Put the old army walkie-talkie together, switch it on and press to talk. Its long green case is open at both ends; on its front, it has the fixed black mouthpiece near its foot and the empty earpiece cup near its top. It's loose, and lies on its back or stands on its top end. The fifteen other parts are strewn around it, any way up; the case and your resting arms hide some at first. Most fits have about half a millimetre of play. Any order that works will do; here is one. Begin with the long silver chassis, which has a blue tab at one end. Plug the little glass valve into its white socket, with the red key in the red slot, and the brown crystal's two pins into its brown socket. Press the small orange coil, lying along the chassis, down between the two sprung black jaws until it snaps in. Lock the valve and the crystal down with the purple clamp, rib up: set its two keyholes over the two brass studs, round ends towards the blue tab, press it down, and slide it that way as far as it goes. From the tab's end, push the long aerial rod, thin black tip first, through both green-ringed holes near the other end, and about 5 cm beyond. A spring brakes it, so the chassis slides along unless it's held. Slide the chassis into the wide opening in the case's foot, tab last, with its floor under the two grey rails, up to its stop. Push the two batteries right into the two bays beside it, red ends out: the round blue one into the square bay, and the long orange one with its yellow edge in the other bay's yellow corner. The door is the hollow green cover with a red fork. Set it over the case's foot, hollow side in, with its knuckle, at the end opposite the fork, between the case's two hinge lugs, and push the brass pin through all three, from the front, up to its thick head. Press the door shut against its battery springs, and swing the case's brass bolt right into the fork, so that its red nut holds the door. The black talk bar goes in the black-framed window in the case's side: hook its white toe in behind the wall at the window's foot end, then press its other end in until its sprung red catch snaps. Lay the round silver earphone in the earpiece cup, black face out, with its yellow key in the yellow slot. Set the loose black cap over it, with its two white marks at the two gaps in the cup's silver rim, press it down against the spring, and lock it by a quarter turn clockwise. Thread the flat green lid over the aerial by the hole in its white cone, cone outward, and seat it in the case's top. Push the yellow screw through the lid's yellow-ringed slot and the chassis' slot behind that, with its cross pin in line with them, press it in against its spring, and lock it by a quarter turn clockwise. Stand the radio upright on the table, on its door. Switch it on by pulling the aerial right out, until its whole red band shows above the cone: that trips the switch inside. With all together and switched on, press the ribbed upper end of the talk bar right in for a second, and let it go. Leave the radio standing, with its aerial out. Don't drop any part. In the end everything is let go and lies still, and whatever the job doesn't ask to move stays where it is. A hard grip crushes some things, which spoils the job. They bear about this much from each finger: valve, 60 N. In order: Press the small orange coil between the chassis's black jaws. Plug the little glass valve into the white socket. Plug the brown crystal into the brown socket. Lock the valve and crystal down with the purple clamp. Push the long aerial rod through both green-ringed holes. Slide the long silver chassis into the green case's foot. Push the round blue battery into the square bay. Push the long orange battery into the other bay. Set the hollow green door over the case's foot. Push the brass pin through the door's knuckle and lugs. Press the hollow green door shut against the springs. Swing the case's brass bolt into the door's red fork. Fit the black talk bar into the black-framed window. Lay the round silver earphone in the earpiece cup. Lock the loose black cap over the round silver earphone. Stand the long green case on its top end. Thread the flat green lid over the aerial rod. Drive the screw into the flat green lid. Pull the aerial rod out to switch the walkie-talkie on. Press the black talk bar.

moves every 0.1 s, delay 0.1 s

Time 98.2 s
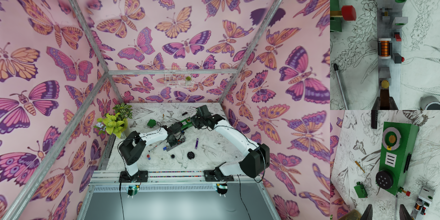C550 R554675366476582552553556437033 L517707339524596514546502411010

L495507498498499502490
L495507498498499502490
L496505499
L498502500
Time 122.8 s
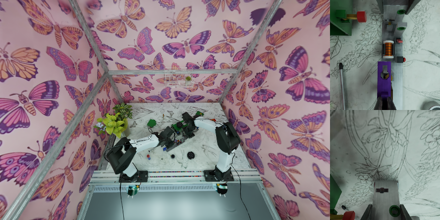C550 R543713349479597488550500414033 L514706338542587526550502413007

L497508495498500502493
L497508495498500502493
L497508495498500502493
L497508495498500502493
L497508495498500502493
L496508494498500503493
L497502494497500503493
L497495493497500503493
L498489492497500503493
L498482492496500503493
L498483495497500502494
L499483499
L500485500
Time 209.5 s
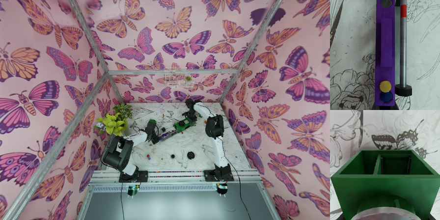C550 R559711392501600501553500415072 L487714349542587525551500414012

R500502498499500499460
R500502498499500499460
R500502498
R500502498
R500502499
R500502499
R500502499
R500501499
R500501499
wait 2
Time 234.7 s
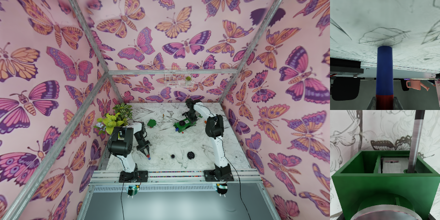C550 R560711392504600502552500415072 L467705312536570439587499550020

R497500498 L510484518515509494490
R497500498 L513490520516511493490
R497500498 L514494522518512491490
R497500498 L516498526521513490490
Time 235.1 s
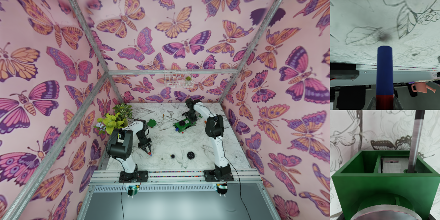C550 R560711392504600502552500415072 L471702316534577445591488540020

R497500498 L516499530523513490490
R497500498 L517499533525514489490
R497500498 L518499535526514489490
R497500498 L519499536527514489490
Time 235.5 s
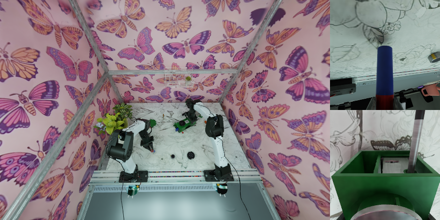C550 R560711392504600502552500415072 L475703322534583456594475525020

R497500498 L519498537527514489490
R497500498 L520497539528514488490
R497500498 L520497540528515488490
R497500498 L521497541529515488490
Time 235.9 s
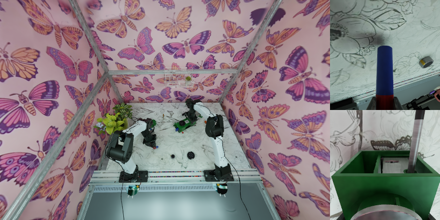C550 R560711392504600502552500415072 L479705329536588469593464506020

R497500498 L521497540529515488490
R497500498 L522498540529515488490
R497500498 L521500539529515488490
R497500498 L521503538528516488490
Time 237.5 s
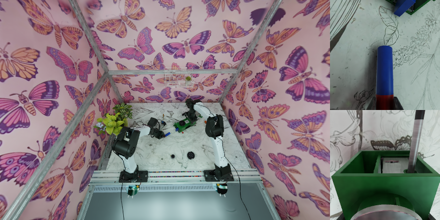C550 R560711392504600502552500415072 L499716359563576515560464429020

R497500498 L519497528519509492490
R497500498 L517497524517508494490
R497500498 L517497523515507494490
R497500498 L516497522514506495490
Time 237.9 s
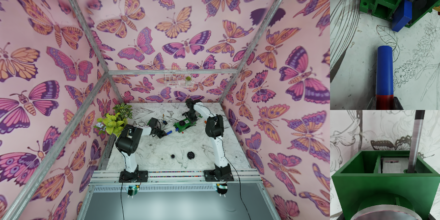C550 R560711392504600502552500415072 L502717362567572518555468423020

R497500498 L514496521512504496490
R497500498 L514496521510503497490
R497500498 L514496520509502497490
R497500498 L514497520509502498490
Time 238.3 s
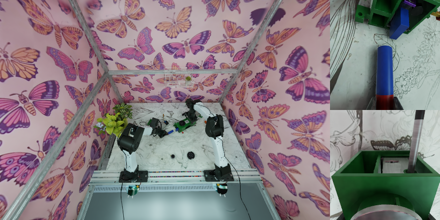C550 R560711392504600502552500415072 L505718364569570519551470419020

R497500498 L511496519508501498490
R497500498 L508496517508501498490
R497500498 L505496517507500498490
R497500498 L504496516507500498490
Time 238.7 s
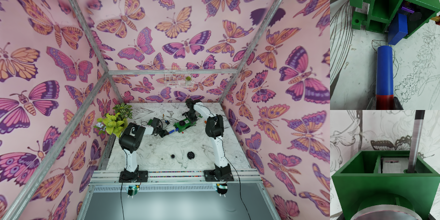C550 R560711392504600502552500415072 L507718365570569518550471418020

R497500498 L504496516507500498490
R497500498 L504496516507500498490
R497500498 L504496514506500499490
R497500498 L502496511505500499490
R497500498 L501496508504500500490
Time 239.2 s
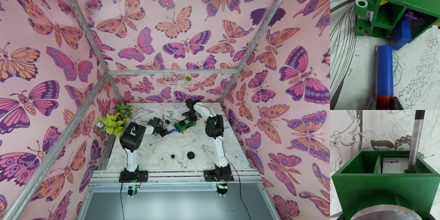C550 R560711392504600502552500415072 L508718368571568521550473418020

R497500498 L500496505503500500490
R497500498 L501497503
R497500498 L500498502
R497500498
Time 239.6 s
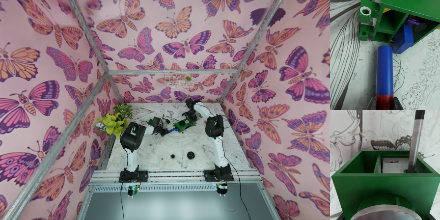C550 R560711392504600502552500415072 L508718369571567522550475417020

R497500498
R497500498
R497500498
R497500498 L502500501501500499490
R497500498 L504500503
R497500498 L505501505501500498490
R497500498 L506503506501500498490
R497500498 L505503503
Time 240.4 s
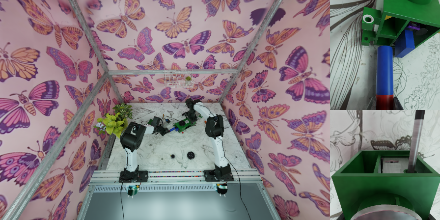C550 R560711392504600502552500415072 L509717371571566524549477416020

R497500498 L504502501
R497500498 L503501499
R497500498 L503501499
R497500498 L503501498
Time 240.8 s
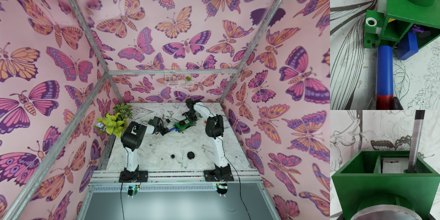C550 R560711392504600502552500415072 L509717371572565524549477416020

R497500498 L502501498
R497500498 L502501498
R497500498 L502501498
R497500498 L502501498
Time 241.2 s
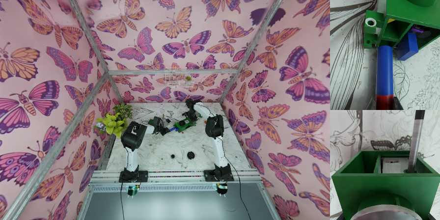C550 R560711392504600502552500415072 L509718371572566524549477416020

R497500498
R497500498
R497500498
R497500498
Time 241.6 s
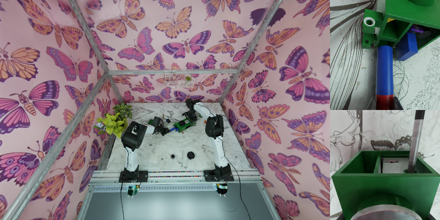C550 R560711392504600502552500415072 L510718371572565524549476416020

R497500498 L502500500
R497500498 L503501500499501499490
R497500498 L503501500
R497500498 L502500500
R497500498 L502500500
R497500498 L503500501
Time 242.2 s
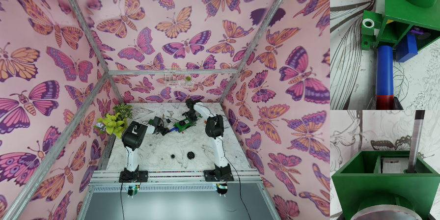C550 R560711392504600502552500415072 L510718371572565523549475416020

R497500498 L503499501
R497500498 L503499501
R497500498 L503499502
R497500498 L503499502
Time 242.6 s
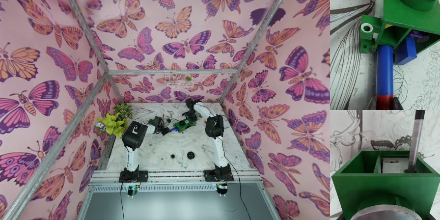C550 R560711392504600502552500415072 L511718372573565523548475416020

R497500498 L503499502
R497500498 L502498501
R497500498 L502498501
R497500498 L501498501
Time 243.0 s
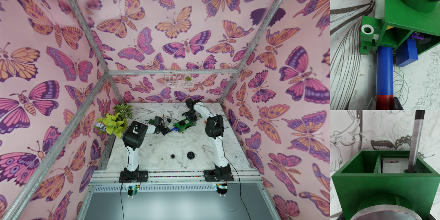C550 R560711392504600502552500415072 L512718372573565523548475416020

R497500498 L501498501
R497500498 L501498500
R497500498 L501498500
R497500498
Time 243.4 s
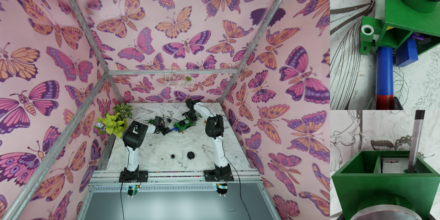C550 R560711392504600502552500415072 L512718372572565523549475416020

R497500498
R497500498
R497500498
R497500498
R497500498
R497500498 L506499504500500500508
R497500498 L512499507
R497500498 L518499510
R497500498 L521499512499500500500
R497500498 L519501510
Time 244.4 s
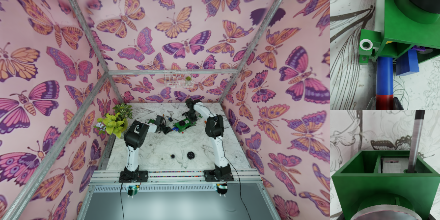C550 R560711392504600502552500415072 L516717375572566523549476416020

R497500498 L516502508
R497500498 L512503506
R497500498 L508503503
R497500498 L507503503
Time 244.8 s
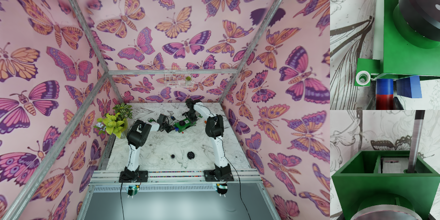C550 R560711392504600502552500415072 L521717377571566523549476416020

R497500498 L507503503
R497500498 L509503504
R497500498 L510503505
R497500498 L509503504
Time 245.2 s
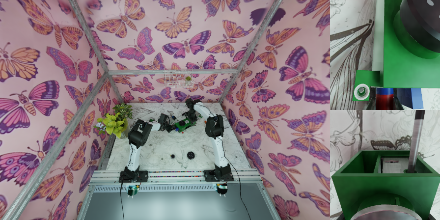C550 R560711392504600502552500415072 L523717379571566523549476416020

R497500498 L506503502
R497500498 L503503501
R497500498 L503503500
R497500498 L503503500
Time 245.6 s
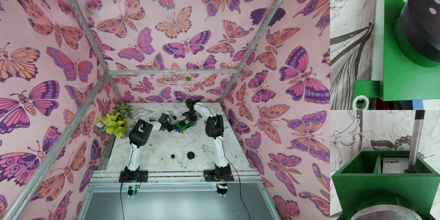C550 R560711392504600502552500415072 L523717379571566523549476417020

R497500498 L503503500
R497500498 L503503500
R497500498 L503503500
R497500498 L503503500
R497500498 L502502500
R497500498 L502502500
R497500498 L502502500
R497500498 L502502500
R497500498 L502502500
R499500498500500501521 L500501501500500500514
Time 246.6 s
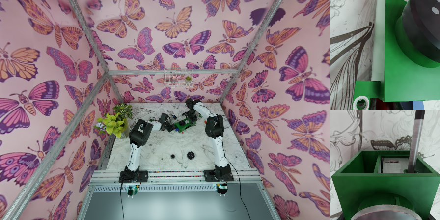C550 R560711392504600502552500415072 L523717379571567522550475417020

R500500498500500500521 L497500502500500500507
R500499499500500500519 L496500502
R504490512506501499500 L495500502
R510487516507502498500 L494501503
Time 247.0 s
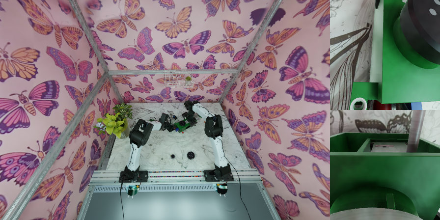C550 R557714387501600494554495416092 L524717379572566521548474416027

R511487517508502498500 L494501503
R513472518508503497500 L487494500
R515458519509503497500 L480487498
R513457518509502497500 L479486497
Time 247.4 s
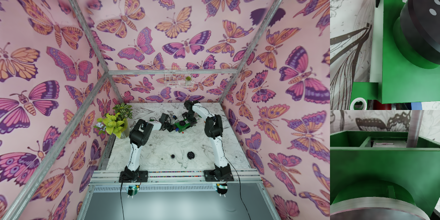C550 R557710388501600495554496416092 L524717379572566521548474416027

R520458519511504494463 L473480494
R526459520512505492463 L469477491
R525464521512505492480 L472482490
R531462526516507490500 L478489490499499503500
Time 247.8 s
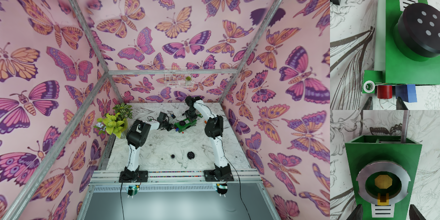C550 R559700390503600501553499415056 L519711379573564523549475416027

R536464529518508488500 L484497490498500503500
R533469527517508489500 L486501490497500503500
R540470529519509487500 L487500491498499503500
R547472530521510484500 L487499492499499503500
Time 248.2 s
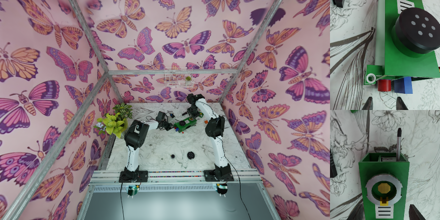C550 R565696394512599506551499414055 L519710379573565522548474416027

R554479527522511481500 L487499493499499503500
R558482526523512479500 L488498496
R548479526523510483500 L492498500
R545482528523509483500 L495500499
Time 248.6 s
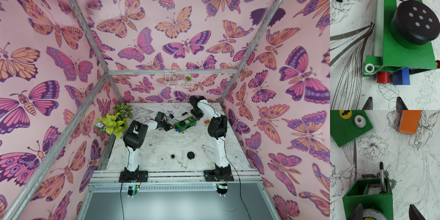C550 R578701393530595508545493411055 L516709377572566522549474417027

R546487526522509483500 L498502499
R548490522520510482500 L499502500
R551492522520510481500
R550490523521510481500
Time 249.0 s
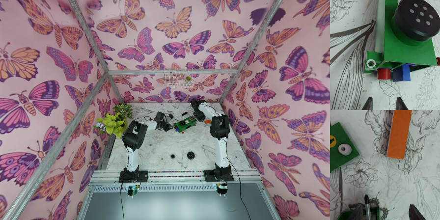C550 R589708393544589509541490409055 L515710376571567522549475417027

R548488522521509481500
R538480523521508485500
R534477524521507486500
R531476523520507488500
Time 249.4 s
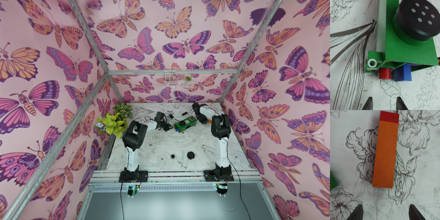C550 R598713392556583510536487408055 L515710377571567522550475417027

R530478520518507488500
R529478519518507489500
R526478519517506490500
R524479518516505490500
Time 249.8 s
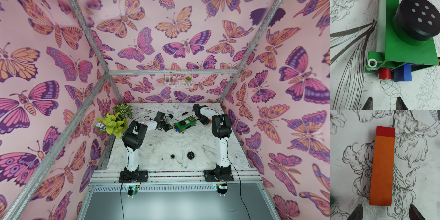C550 R603715393561578512533488406055 L515710377571567522550475417027

R523478518516505491500
R522479517515505491500
R522480516514505491500
R521480516514505492500
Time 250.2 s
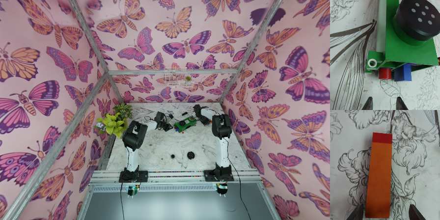C550 R605716393564576513532489406055 L515710377571567522550475417027

R519480516513505493500
R517480515513504493500
R515479515512504494500
R514480515512504494500
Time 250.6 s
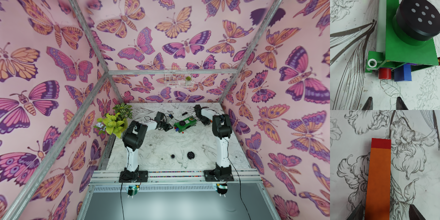C550 R606716393565574513531490405055 L515710377571567522550475417027

R514479515512504494500
R514479515512504494500
R512480513511503495500
R508483511509502497500
